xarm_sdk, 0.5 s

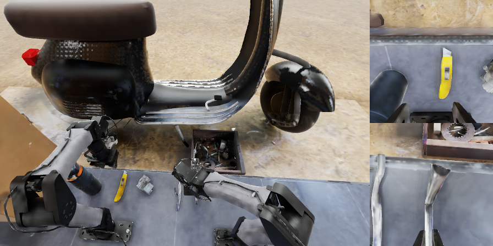R 185 -88 213, 34 -2 -94, 8 -100 5, 9. L 226 300 289, -5 -1 -100, 0 -100 1, 52. Camera -87 -55 974, 65 4 -76, 6 -100 0
right.set_servo_cartesian([184.6, -87.8, 212.9, 177.2, -19.9, 5.5])
right.set_gripper_position(82)
left.set_servo_cartesian([226.5, 300.3, 288.8, 179.6, 2.8, 0.2])
left.set_gripper_position(478)

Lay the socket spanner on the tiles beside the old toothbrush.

right.set_servo_cartesian([175.9, -76.4, 192.9, 179.3, -21.3, 5.3])
right.set_gripper_position(0)
left.set_servo_cartesian([226.3, 300.2, 288.8, 179.5, 2.8, 0.2])
left.set_gripper_position(480)
